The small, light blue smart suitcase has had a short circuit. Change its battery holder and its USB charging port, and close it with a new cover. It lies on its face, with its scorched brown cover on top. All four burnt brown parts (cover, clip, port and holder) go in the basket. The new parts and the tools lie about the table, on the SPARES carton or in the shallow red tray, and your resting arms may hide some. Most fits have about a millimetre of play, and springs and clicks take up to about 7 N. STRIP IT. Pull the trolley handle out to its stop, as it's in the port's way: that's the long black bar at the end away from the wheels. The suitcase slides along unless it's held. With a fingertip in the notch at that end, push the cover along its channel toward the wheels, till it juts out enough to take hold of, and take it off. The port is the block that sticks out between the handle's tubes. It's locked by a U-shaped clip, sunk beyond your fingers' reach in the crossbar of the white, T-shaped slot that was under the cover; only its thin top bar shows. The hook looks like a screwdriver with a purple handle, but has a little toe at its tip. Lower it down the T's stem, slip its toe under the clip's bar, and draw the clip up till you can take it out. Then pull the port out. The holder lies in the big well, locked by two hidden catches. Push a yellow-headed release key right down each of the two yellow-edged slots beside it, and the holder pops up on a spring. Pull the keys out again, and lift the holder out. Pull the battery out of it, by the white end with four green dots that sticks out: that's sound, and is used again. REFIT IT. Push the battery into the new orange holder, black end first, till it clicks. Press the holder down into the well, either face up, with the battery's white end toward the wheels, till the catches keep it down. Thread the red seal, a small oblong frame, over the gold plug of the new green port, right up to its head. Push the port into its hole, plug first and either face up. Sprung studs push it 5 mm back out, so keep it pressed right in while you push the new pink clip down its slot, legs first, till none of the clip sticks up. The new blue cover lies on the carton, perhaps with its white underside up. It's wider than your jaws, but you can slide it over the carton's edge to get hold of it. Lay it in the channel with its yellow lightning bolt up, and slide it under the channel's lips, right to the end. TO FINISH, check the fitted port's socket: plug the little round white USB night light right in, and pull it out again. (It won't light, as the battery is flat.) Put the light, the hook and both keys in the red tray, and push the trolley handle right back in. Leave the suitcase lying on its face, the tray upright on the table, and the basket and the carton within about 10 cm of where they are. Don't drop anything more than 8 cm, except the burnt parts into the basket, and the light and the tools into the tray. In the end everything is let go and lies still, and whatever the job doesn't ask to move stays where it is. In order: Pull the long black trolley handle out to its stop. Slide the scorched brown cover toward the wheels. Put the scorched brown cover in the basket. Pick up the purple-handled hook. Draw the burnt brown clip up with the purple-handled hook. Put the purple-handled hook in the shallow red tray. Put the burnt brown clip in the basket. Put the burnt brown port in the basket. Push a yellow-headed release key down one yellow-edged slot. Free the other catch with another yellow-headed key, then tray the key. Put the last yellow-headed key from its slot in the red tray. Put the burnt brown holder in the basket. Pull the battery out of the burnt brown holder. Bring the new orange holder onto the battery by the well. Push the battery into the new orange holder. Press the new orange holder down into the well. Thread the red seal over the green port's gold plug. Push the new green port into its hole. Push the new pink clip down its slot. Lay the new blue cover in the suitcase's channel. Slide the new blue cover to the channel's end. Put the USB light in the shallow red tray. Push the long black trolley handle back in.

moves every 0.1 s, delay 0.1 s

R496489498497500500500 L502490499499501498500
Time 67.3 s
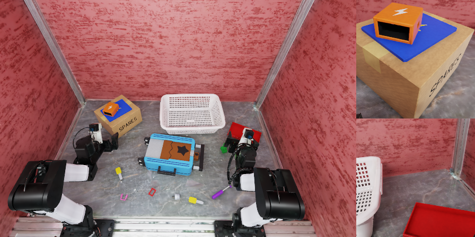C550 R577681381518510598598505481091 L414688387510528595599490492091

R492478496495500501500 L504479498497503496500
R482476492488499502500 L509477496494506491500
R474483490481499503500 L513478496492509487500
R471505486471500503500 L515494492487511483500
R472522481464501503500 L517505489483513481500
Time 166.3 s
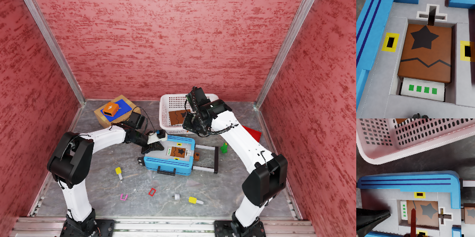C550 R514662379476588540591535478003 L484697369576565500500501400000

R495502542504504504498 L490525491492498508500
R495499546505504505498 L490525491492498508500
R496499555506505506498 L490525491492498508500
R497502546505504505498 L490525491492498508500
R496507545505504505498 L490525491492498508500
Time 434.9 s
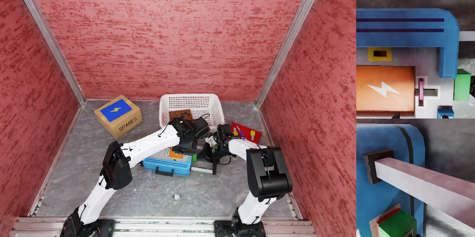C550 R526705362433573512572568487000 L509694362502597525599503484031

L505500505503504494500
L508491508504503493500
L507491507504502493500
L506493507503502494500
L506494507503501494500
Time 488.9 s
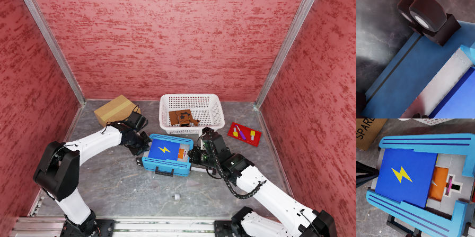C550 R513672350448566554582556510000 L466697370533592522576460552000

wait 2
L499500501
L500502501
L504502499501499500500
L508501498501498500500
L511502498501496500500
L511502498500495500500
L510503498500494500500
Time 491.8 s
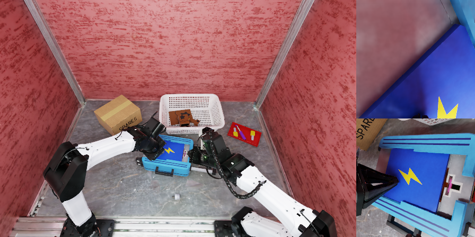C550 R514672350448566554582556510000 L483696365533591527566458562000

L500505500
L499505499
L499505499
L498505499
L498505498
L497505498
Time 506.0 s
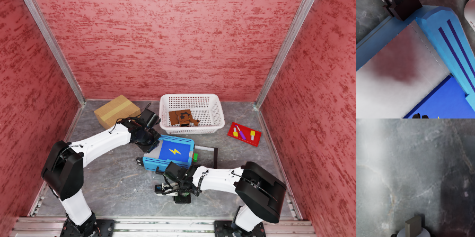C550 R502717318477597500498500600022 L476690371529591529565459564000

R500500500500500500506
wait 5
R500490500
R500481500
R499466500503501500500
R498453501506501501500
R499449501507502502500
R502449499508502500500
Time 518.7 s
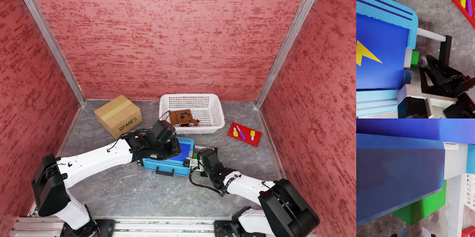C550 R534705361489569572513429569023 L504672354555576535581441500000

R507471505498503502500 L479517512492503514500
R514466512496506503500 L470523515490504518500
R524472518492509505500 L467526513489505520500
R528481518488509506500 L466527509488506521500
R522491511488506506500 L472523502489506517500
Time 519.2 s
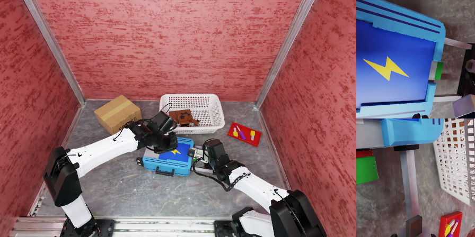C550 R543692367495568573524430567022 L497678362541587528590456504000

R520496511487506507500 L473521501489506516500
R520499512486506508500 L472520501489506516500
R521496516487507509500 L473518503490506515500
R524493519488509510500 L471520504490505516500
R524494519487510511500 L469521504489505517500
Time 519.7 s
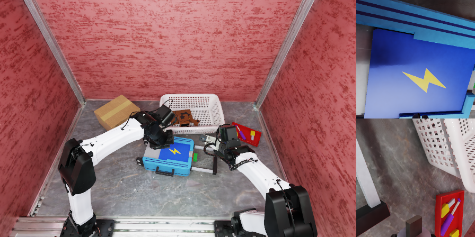C550 R555688375500576565539440570022 L489684366527595517596473503000

R521497517487509512500 L470519504490505517500
R523501518487510512500 L469519505490504517500
R524505517487510513500 L468518503490504517500
R521507516487509512500 L471515502491504515500
R521510517487510512500 L473514500491503514500
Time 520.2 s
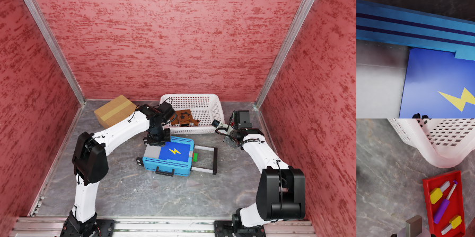C550 R569686385503583556556452568023 L483689371512599508599488501000

R521513517487511513500 L475512499492503513500
R519514516488511513500 L478510498493502511500
R521519515488512513500 L481511496494502509500
R520522516488512513500 L484513495495501507500
R519522516489511513500 L487514495496501505500
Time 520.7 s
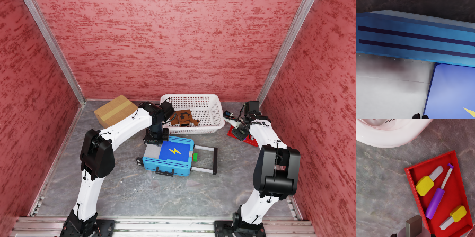C550 R580691393502589546571466562023 L479692372504600503600496499000

R521524517488512513500 L489516495496501504500
R521525516488512513500 L489519495496500504500
R519524516489512513500 L490519496497500504500
R519528515488512513500 L489523495495500505500
R519529513487513514500 L487527493494500506500
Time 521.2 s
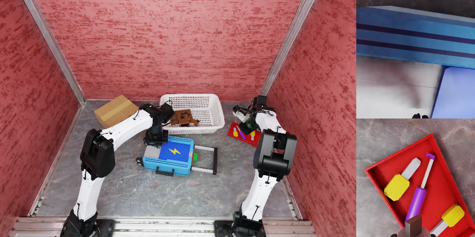C550 R593698402500593537583479552023 L478696372502600502600498499000

R518529514488512514500 L486529491492500507500
R516533509488511513500 L486527490492500507500
R512536506488510513500 L486526490493500507500
R503534500490507511500 L486526490493500507500
R496531496492504509500 L486526490493500507500
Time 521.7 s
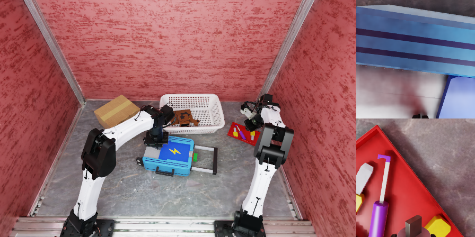C550 R603708410497596529591491541023 L478698371502600501600498499000

R491521493495502507500 L485526490492500507500
R490514494496501506500 L485526489492500507500
R490513494496500506518 L485526489492500507500
R491511496497500506518 L485526489492500507500
R491511496497500506512 L485526489492500507500
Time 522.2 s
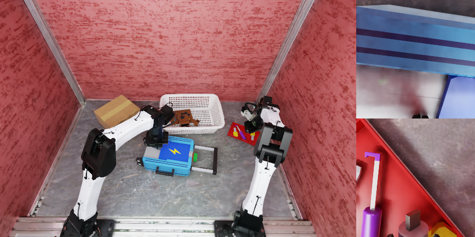C550 R603711409496596527592493540039 L478698371502600501600498499000

R491511496497500506500 L485526489492500507500
R492511496497500505500 L485526489492500507500
R494510496497500504500 L485526489492500507500
R496497495497500502500 L485526489492500507500
R498484494 L485526489492500507500
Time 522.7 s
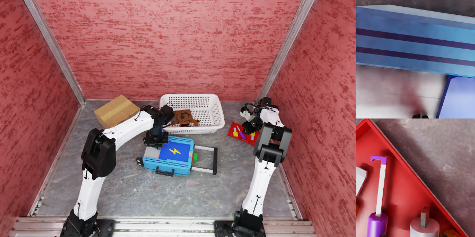C550 R601713409491596525592498540040 L478698371502600501600498499000

R491477485498504500500 L485526489492500507500
R483472478498507499500 L485526489492500507500
R486473480499506499500 L485526489492500507500
R482470480500507497500 L485525489492500507500
R480472479501509496500 L485526489492500507500
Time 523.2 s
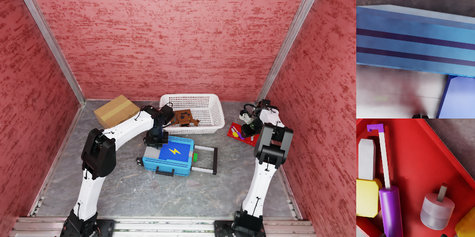C550 R596711401489598519594504534040 L478698371502600501600498499000

R477476471499511496500 L485526489492500507500
R477474473500512495460 L485526490492500507500
R478474476501513494460 L485526489492500507500
R479476475501514494482 L485526489492500507500
R479478473500514495500 L485526489492500507500
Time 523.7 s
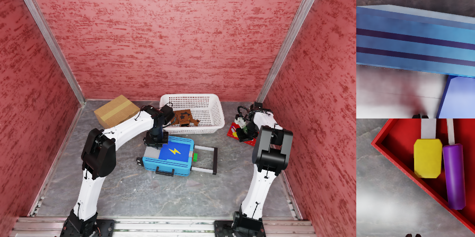C550 R584707387491599512598506521000 L478698371502600501600498499000

R479480473500514495500 L485526489492500507500
R480481473500514495500 L485526489492500507500
R478482471499514495500 L485526489492500507500
R478482470499515495500 L485526489492500507500
R478483469499514495500 L485526489492500507500
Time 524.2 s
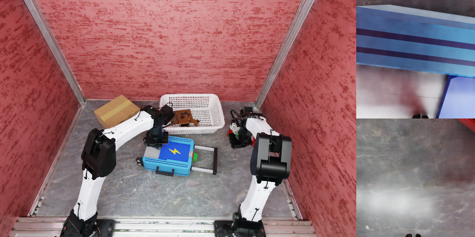C550 R572705375494600508600506506000 L478698371502600501600498499000

R478484467498515495500 L485526489492500507500
R477486466497515495500 L485526489492500507500
R478488467497515495500 L485526489492500507500
R477494467497514495500 L485526489492500507500
R478499468497514496500 L485526489492500507500
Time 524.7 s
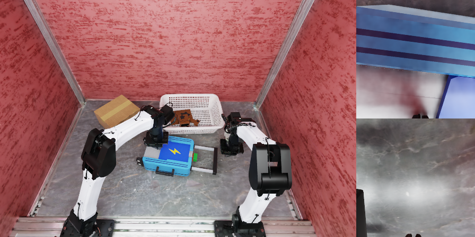C550 R560703362495600502599505491000 L478698371502600501600498499000

R485506479499511496500 L485526489492500507500
R492509491501508496500 L485526489492500507500
R491504503504505497500 L485526489492500507500
R486499510506502498500 L485526489492500507500
R480497512506501498500 L485526489492500507500
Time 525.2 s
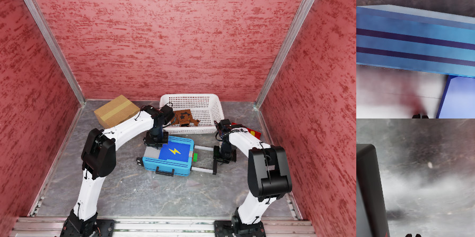C550 R552707356496600498598504483000 L478698371502600501600498499000

R478496511505500499500 L485526489492500507500
R473496513505500501500 L485526489492500507500
R465496514505499504500 L485526489492500507500
R457495515505499508500 L485526489492500507500
R453495517505498510500 L485526489492500507500
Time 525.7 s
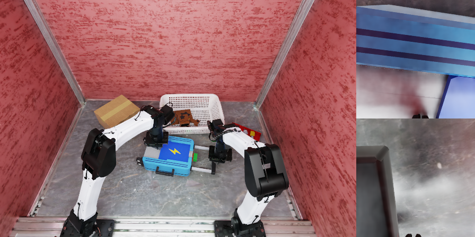C550 R549707356504600498598496482000 L478698371502600501600498499000

R451495517506498511500 L485526489492500507500
R449494518507499511500 L485526489492500507500
R448494519507499512500 L485526489492500507500
R449494519507498513500 L485526489492500507500
R453493519507498513500 L485526489492500507500
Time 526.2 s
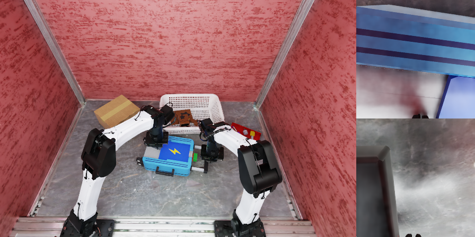C550 R540707358504600498598496482000 L478698371502600501600498499000

R456493519507498514500 L485526489492500507500
R457492519508498515500 L485526489492500507500
R458492519508498515500 L485526489492500507500
R458492519508498515500 L485526489492500507500
R456492519508498514500 L485526489492500507500
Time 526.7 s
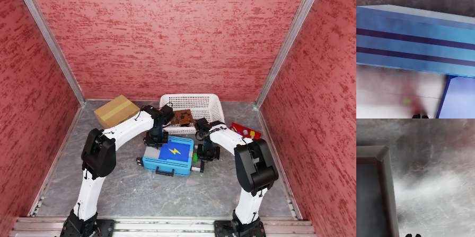C550 R537707358503600498598496482000 L478698371502600501600498499000

R456492519508498514500 L485526489492500507500
R456492519508498514500 L485526489492500507500
R460492519508498514500 L485526489492500507500
R463492518508497514500 L485526489492500507500
R463492518508497514500 L485526489492500507500
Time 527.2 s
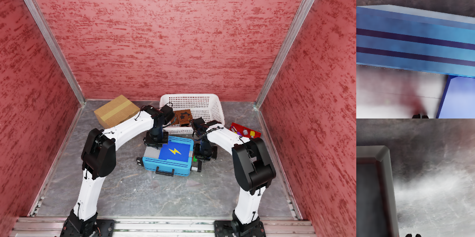C550 R534707359503600497598497481000 L478698371502600501600498499000

R463492518508497514500 L485526489492500507500
R463492518508497514500 L485526489492500507500
R463492518508497514500 L485526489492500507500
R463492518508497514500 L485526489492500507500
R463492518508497514500 L485526489492500507500
R466493516508497513500 L485526489492500507500
R469494515507498512500 L485526489492500507500
R483497508504499507500 L486521491493500506500
R497500502501500501500 L488516493495500505500
R499501500500500500500 L488515493495500505500
R504494499 L489509496497500504500
R509487500 L491502497499500502500
R515479494504499501500 L491493497
R519472487506499502500 L490484496
R520470481510498502500 L483477487503500499500
R516472479512498502500 L476472477507500496500
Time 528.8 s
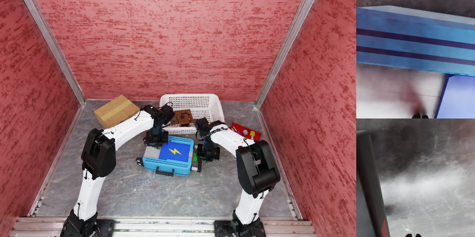C550 R538703355499600499598500480000 L478696371502600502600498498000

R512481483510497501500 L473474474507500496500
R510485484512498502540 L475473475512500493500
R509486483514498503540 L476479477514500490500
R508485482515498503540 L475488475513500492500
R507482483517498504540 L478487479513500491540
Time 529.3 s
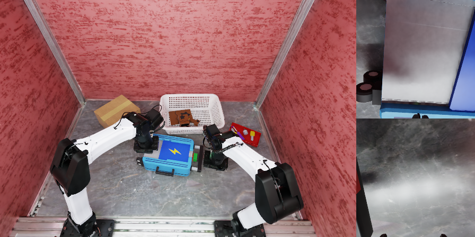C550 R542698344496600508598506480046 L467689357509599511600491498000

R506484485517499504540 L484487486513500491540
R505487485516499504525 L485491487511500493540
R504488488514499503508 L487493489509500494540
R503490494512500502500 L489495492507500495540
R503491496510500501500 L490496493506500496525
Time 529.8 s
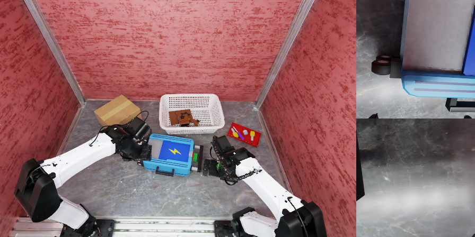C550 R544695335490597522597514483089 L462685351518595524598482496082

R502492497509500501500 L491497494505500497509
R503492497509500501500 L491497493505500497500
R503492497509500501500 L491498493504500498500
R503492497509500501500 L490498492504500498500
R503492496508500500500 L491498493504500498500
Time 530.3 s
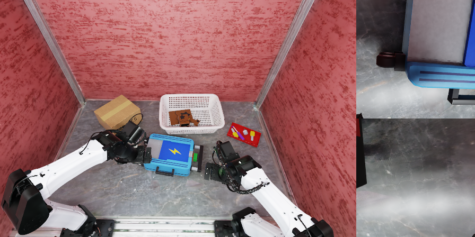C550 R544694332487595528597518484089 L460684349522593528598479495090

R503494498507500500500 L492499494503500498500
R503495500506500499500 L494499497
R504496502504501498500 L495501498
R503496503504501498500 L495502498
R503496503504500498500 L495502498
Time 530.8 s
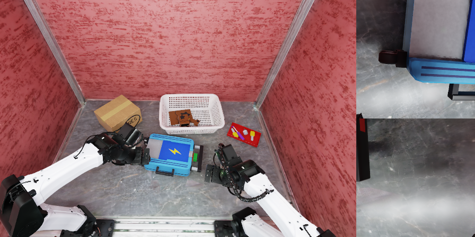C550 R544693331485594530597520484089 L459683348523593530597477495090

R504496503505500498500 L495501498
R504496504504500498500 L496500499
R503497503504500498500 L498500499
R502499503
R501499502
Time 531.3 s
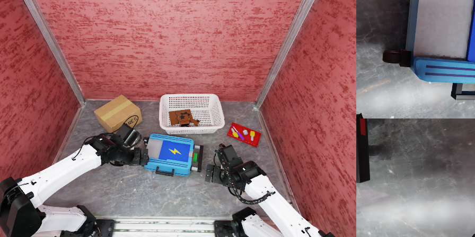C550 R545692331487594533597519484089 L458683347523592531597477495090

R501499502
hold
hold
hold
hold
hold
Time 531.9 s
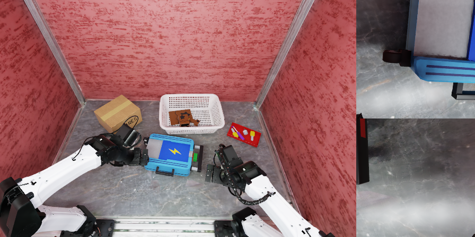C550 R545692332487593534597519485089 L458683347523592531597477495090

hold
hold
hold
hold
hold
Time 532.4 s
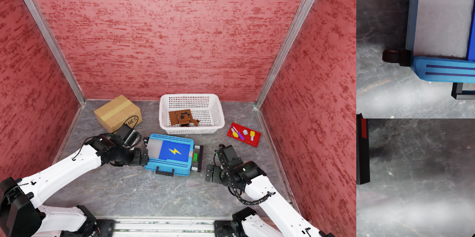C550 R545692332487593534597519485089 L458683347523592531597477495090

hold
hold
hold
hold
hold
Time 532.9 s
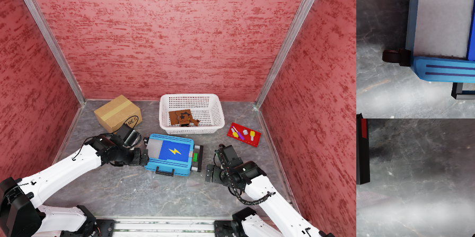C550 R545692332487593534597519485089 L458683347523592531597477495090

done
